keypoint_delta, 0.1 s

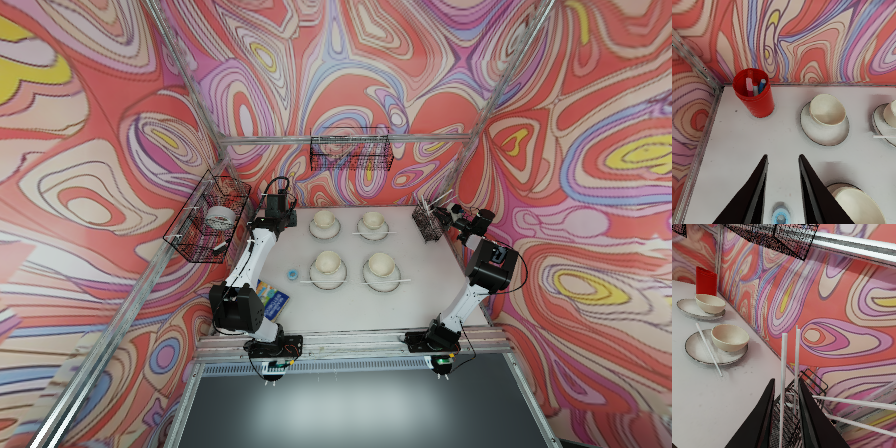R 483 665 640, -67 4 74, 66 -41 62, 23. L -210 618 566, -3 64 77, 100 0 4, 30. Camera 882, 0 76 64, 100 0 0

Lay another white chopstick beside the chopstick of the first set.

R500499502496503497502499502 L500500500504500500495500500
